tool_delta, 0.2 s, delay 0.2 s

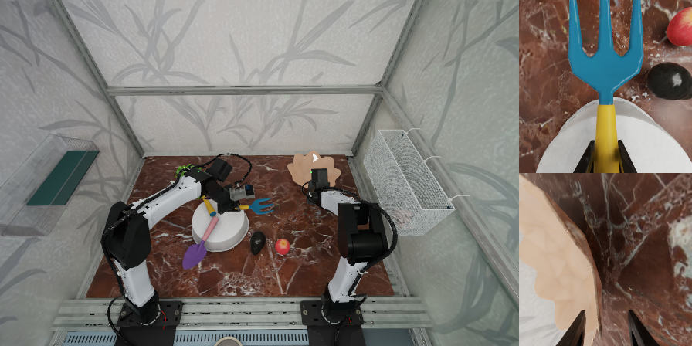R 239 823 588, 10 76 65, -13 65 -74, 39. L -88 753 460, 47 88 9, 14 3 -99, 20. Camera 886, 0 76 64, 100 0 0

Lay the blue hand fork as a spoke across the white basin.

R499495516502499499499 L490508518498500504488
